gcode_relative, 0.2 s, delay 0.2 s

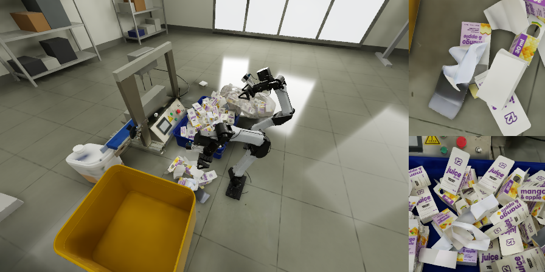R 143 -224 437, 84 -2 -54, 3 -100 7, 95. L 200 327 297, 40 13 -91, 29 -96 -1, 95. Camera -44 810 1017, 30 -65 -70, -91 -42 0

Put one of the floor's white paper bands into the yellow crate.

T1 G91 G1 X-0.3 Y-0.1 Z-0.1
